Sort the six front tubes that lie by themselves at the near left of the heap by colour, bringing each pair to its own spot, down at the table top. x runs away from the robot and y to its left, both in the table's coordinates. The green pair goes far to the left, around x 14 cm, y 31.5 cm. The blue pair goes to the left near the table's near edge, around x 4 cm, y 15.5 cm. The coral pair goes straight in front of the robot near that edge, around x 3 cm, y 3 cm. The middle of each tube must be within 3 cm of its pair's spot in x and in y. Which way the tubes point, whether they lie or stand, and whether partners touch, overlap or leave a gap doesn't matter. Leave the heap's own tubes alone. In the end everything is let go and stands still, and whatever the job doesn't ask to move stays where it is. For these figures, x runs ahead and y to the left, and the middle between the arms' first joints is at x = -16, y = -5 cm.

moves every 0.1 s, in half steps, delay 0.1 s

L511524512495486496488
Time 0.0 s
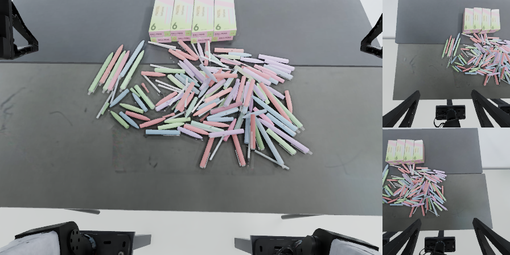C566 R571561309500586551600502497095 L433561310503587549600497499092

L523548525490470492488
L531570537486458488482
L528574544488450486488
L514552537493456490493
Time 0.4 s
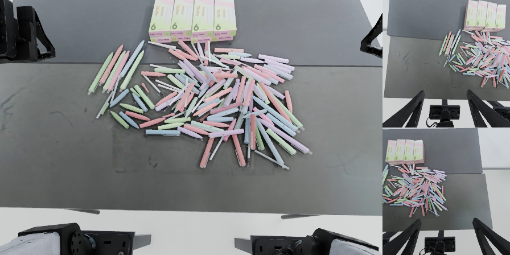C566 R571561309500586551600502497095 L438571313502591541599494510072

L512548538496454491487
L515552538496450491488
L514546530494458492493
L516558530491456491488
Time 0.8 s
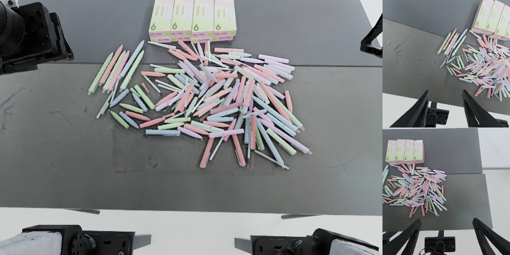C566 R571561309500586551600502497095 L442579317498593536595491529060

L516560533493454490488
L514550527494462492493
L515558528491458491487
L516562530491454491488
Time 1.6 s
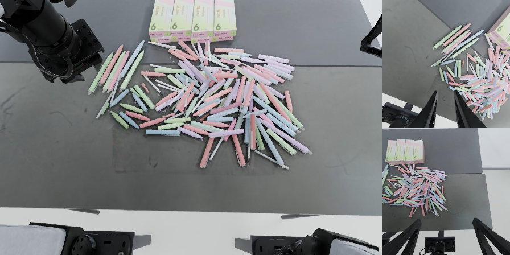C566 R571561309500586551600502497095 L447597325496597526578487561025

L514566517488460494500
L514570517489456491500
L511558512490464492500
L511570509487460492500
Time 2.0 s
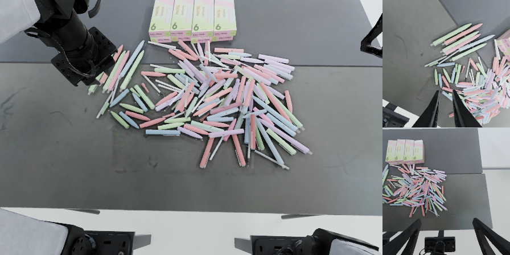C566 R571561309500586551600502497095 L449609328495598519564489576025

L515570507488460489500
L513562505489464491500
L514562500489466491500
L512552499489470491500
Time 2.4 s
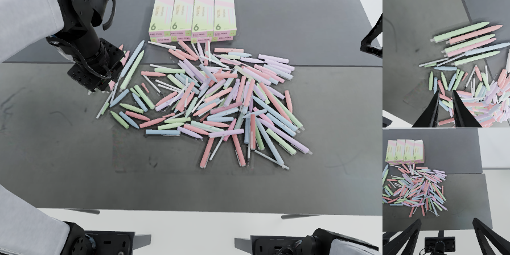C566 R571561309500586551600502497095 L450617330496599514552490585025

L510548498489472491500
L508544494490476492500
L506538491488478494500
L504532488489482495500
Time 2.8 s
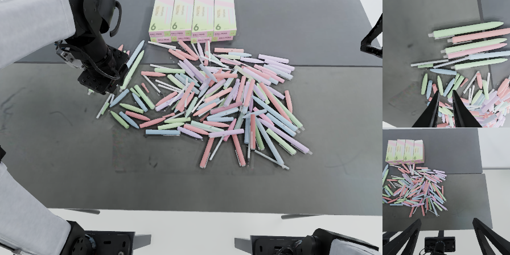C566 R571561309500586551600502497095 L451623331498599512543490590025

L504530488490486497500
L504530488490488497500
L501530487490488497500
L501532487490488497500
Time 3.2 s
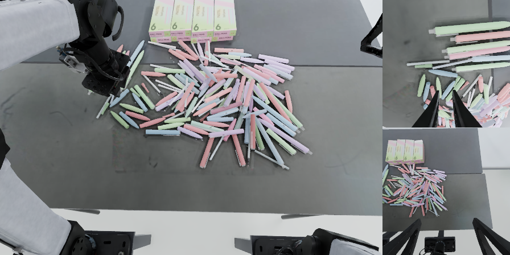C566 R571561309500586551600502497095 L452625331499599512538490592025

L501526484489492498500
L501520484490494500500
L500514486492496499500
L500510486492496499500
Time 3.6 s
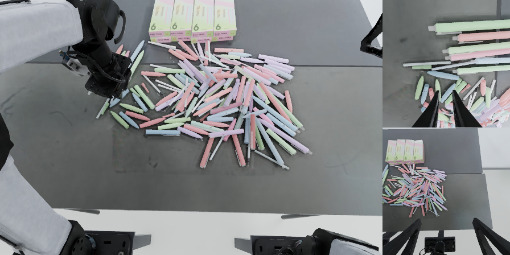C566 R571561309500586551600502497095 L452627331499599511536490593025

L498510484492496499500
L500510483491496501500
L500512483491496501500
L498512484491496501500
L496510483491496501500
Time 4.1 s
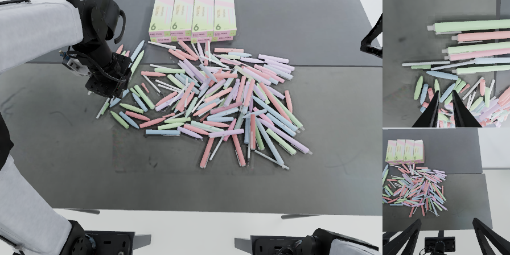C566 R571561309500586551600502497095 L452627331500599511536490593025

L497510482491496501500
L497510482491496501500
L497512482491496501500
L497512482491496501500
L497512482491496501500
L497510482491496501500
L497510482491496501500
L496510483491498501500
L496510483491498501500
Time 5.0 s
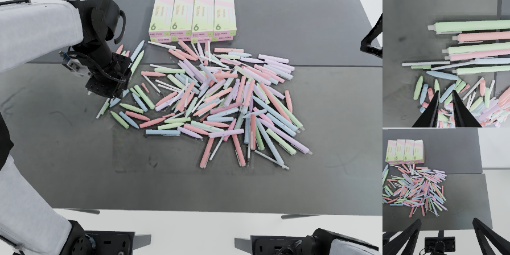C566 R571561309500586551600502497095 L452628331500599511535490593025

L496510483491498501500
L498510484491498501500
L498510484491498501500
L498510484491498501500
L498510484491498501500
L498510484491498501500
L497508485491498501500
L496504488493498500500
L499500491
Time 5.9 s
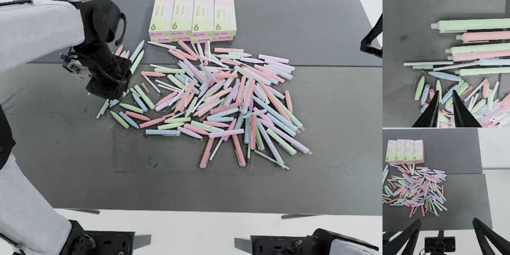C566 R571561309500586551600502497095 L452629330499600508535493594025

L499498496
hold
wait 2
L501506492496500501500
L502514486491500501500
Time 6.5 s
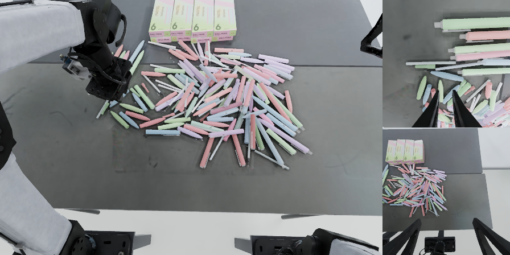C566 R571561309500586551600502497095 L452629329499600507534494594025

L502520486491500501500
L499522488491500501500
L499524488491500501500
L498528487488500501500
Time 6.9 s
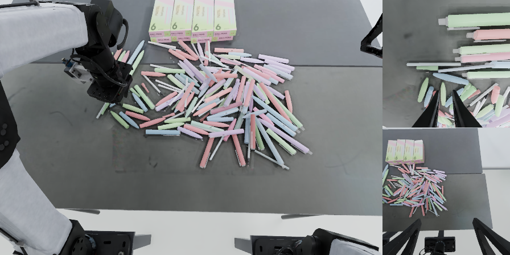C566 R571561309500586551600502497095 L452632328499600503534498594025

L498530487488500501500
L498528487488500501500
L499520488491500501500
L500516490493500500500
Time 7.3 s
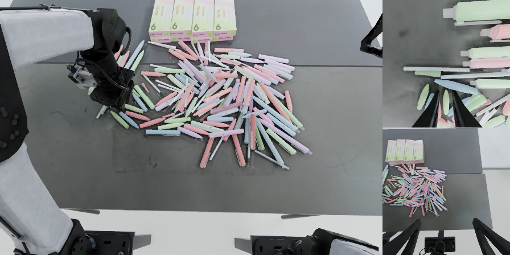C566 R571561309500586551600502497095 L452636327498600498534503594025

L499522488491500501500
L499522488491500501500
L499518491493500500495
L499514491494500502495
L498514490494500502492
L498514487493500500492
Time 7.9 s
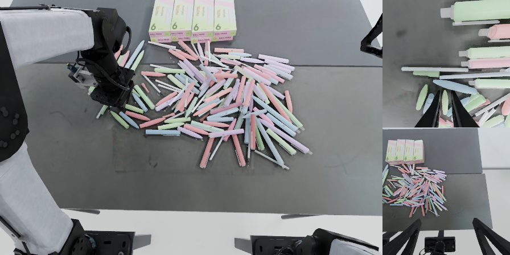C566 R571561309500586551600502497095 L452636327499600499534502594019

L498514487491500501492
L497512485491500501493
L497512482491500501495
L496512483491500501495
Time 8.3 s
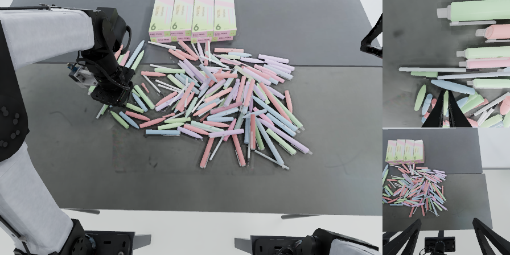C566 R571561309500586551600502497095 L452636328499600499534501594009

L497512482491500501495
L497512482491500501495
L497512482491500501506
L497512482491500501500
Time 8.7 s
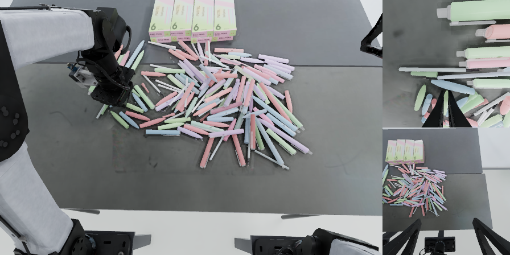C566 R571561309500586551600502497095 L452636328499600499534501594009

L497512482491500501500
L497512482491500501500
L497512482491500501500
L497512482491500501500
L499496488497500502500
L498480494503500500500
L486456490503506500500
L475434488501510502500
L450430484503516500500
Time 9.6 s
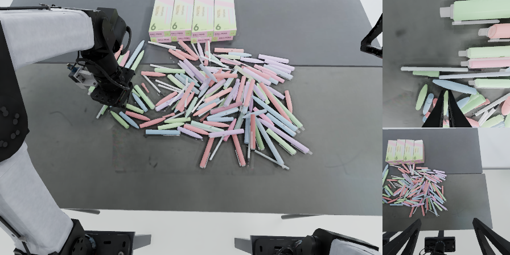C566 R571561309500586551600502497095 L451635324498600494536506593009

L425428494510518500500
L411434502516520498500
L437448505514518500500
L441462500513522501500
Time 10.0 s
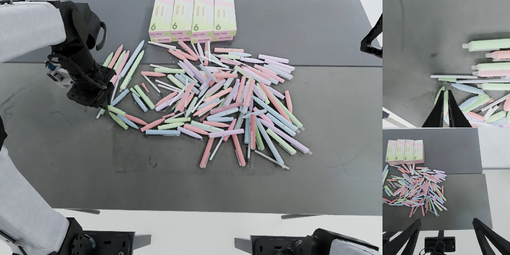C566 R571561309500586551600502497095 L439629322500600495538505593009

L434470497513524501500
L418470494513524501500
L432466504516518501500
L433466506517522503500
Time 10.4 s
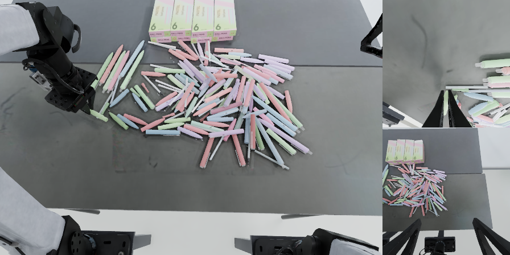C566 R571561309500586551600502497095 L429630319501600493543506590009

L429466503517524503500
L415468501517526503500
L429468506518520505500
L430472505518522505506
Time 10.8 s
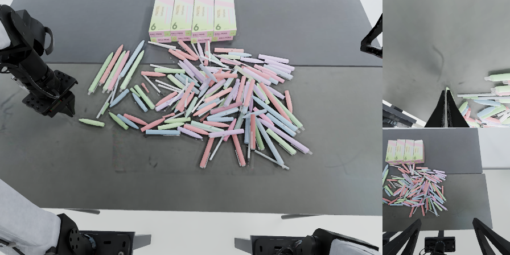C566 R571561309500586551600502497095 L418630316502600494548505587005

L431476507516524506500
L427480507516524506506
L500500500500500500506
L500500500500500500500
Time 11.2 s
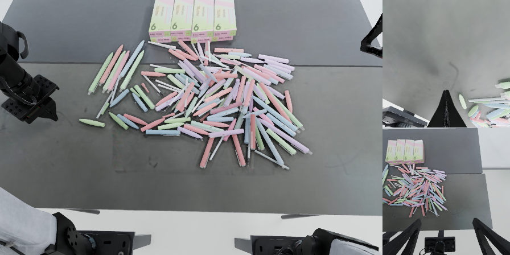C566 R571561309500586551600502497095 L410630313503600494553504585000

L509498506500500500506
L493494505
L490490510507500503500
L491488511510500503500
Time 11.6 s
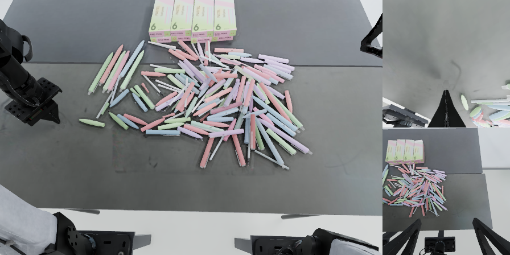C566 R571561309500586551600502497095 L413631313504599490554506584000

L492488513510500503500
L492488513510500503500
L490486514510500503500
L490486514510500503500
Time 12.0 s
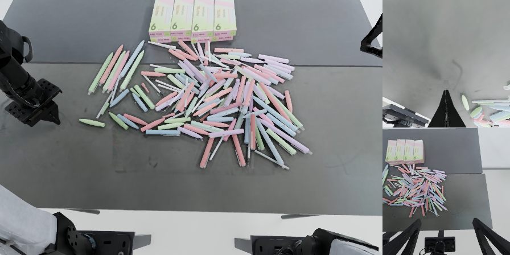C566 R571561309500586551600502497095 L413632312505599490554506584000

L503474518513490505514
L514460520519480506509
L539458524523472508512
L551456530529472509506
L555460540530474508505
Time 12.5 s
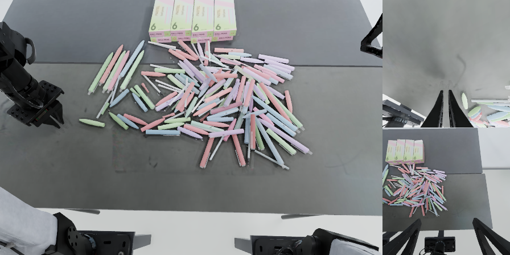C566 R571561309500586551600502497095 L418630310503599491545507589016

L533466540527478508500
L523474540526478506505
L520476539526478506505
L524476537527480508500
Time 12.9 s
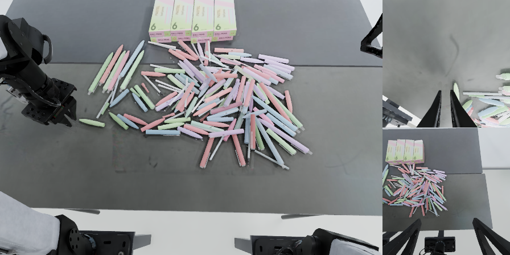C566 R571561309500586551600502497095 L424630311502600494536505593020

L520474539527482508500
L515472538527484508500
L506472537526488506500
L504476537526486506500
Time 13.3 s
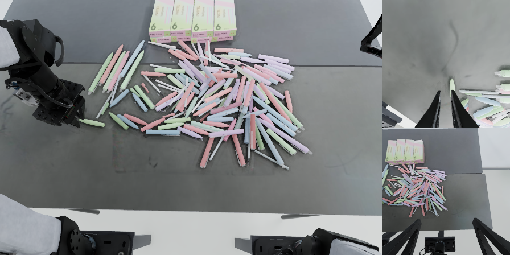C566 R571561309500586551600502497095 L428631312501600497530502595020

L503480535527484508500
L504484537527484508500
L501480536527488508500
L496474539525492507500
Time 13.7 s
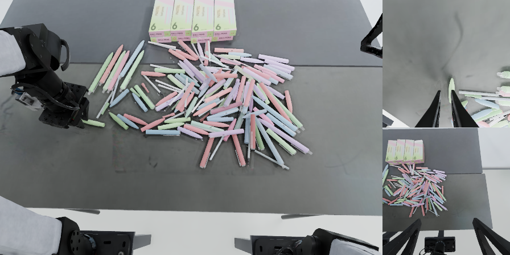C566 R571561309500586551600502497095 L430633312500600500523500597020

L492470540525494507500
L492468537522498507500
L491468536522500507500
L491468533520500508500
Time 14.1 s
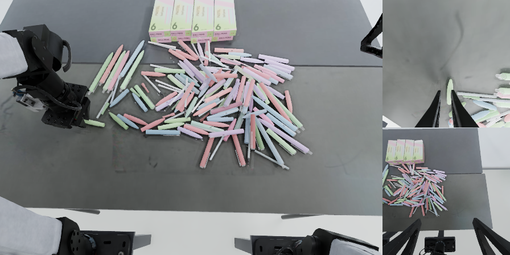C566 R571561309500586551600502497095 L430633312500600501521499598020

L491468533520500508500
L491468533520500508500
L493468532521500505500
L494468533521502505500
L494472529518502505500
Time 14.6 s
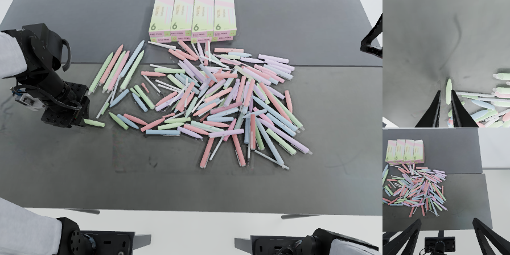C566 R571561309500586551600502497095 L429631313499600504520497598020

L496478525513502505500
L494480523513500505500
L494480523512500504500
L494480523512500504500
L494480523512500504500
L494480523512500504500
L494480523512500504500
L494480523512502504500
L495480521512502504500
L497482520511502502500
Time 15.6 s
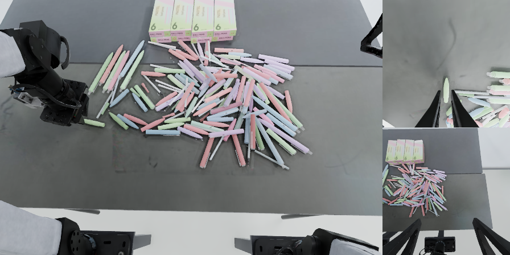C566 R571561309500586551600502497095 L429631314498600506520495598020

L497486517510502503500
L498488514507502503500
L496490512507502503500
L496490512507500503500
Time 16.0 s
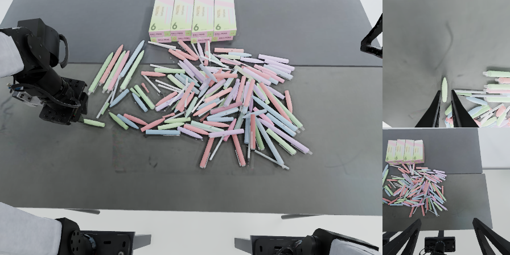C566 R571561309500586551600502497095 L429630315497600507521493598020

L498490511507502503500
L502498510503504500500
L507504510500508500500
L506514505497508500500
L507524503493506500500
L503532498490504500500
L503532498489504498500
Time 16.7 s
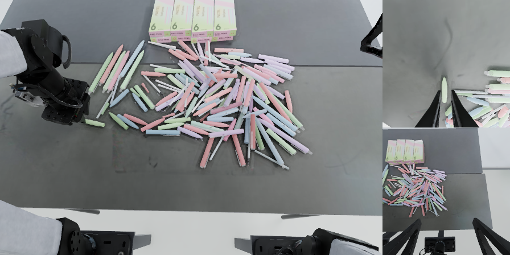C566 R571561309500586551600502497095 L430632314498600504522496598020

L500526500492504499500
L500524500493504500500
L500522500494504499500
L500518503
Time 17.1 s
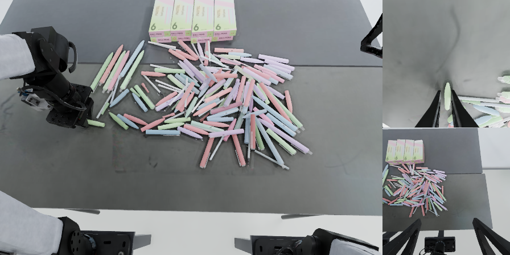C566 R571561309500586551600502497095 L430636313498600500522501598020

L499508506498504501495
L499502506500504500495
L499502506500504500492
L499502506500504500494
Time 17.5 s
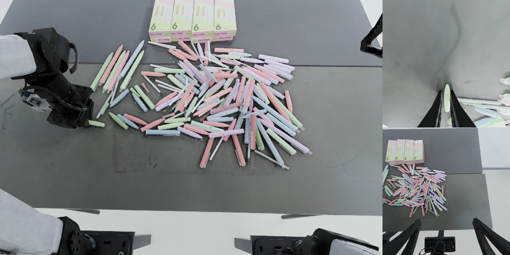C566 R571561309500586551600502497095 L430636313498600500522501598013

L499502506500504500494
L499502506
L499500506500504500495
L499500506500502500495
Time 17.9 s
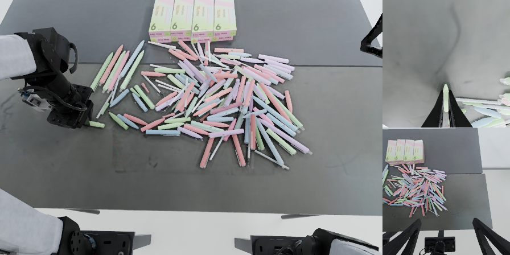C566 R571561309500586551600502497095 L430636314498600500523500597010

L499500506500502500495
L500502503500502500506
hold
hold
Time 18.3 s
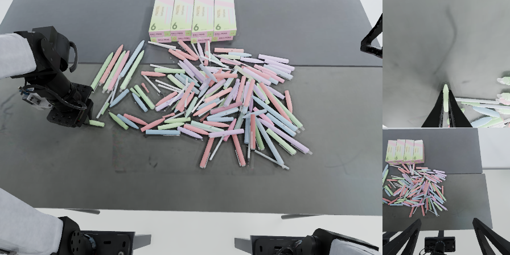C566 R571561309500586551600502497095 L430636314498600500523500597010

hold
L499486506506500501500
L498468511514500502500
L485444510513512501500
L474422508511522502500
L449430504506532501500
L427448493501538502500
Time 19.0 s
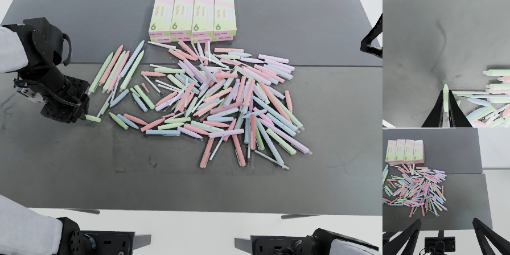C566 R571561309500586551600502497095 L427628317497600506531495595010

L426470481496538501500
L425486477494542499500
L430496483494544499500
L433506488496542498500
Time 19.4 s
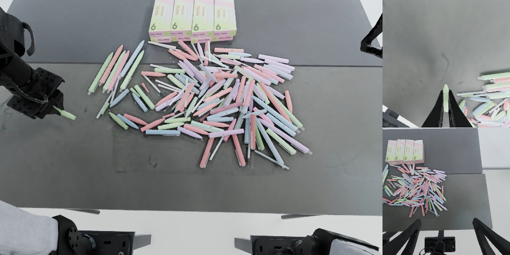C566 R571561309500586551600502497095 L414624316497600506546496589010

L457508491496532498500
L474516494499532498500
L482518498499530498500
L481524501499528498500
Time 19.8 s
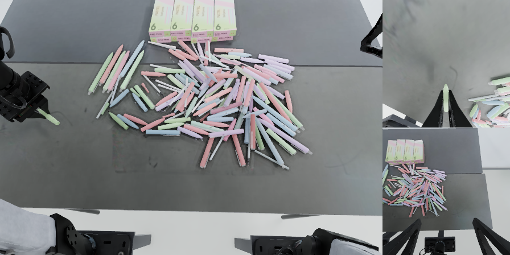C566 R571561309500586551600502497095 L408627315498600504560498580010

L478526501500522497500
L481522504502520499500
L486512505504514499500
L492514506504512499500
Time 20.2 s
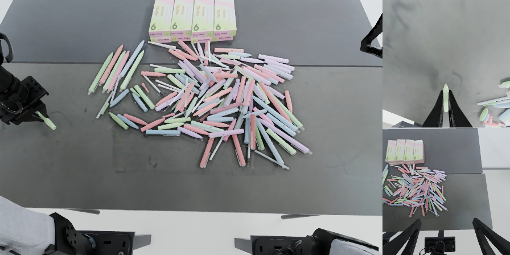C566 R571561309500586551600502497095 L405630315499600503567498574010

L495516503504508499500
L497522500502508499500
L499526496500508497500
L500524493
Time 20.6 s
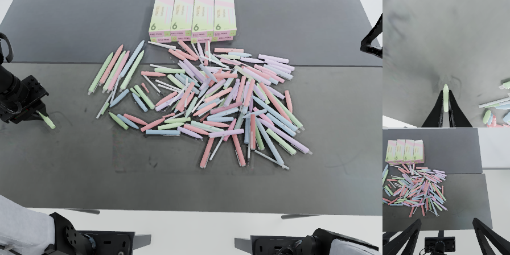C566 R571561309500586551600502497095 L404631316498600505571498570010

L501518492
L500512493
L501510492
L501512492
